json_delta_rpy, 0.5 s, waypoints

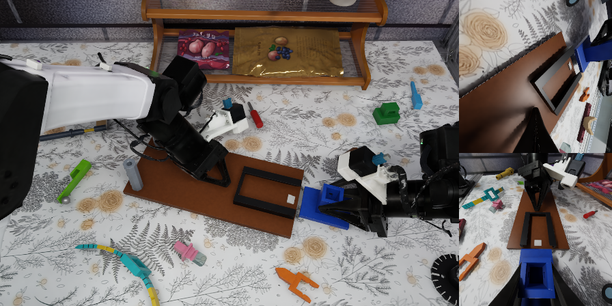R 268 -175 49, 26 85 -46, 96 -29 0, 34. L 323 2 25, -19 -59 -78, -68 -50 54, 0. Camera -30 4 590, 59 -2 -81, -2 -100 1

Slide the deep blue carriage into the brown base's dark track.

{"right": {"position": {"x": 2.9, "y": -1.2, "z": -6.4}, "rotation": {"roll": -1.4, "pitch": 0.5, "yaw": -0.4}, "grip": 0.00}, "left": {"position": {"x": -1.1, "y": 6.6, "z": -12.5}, "rotation": {"roll": 2.6, "pitch": 0.1, "yaw": 0.5}}}
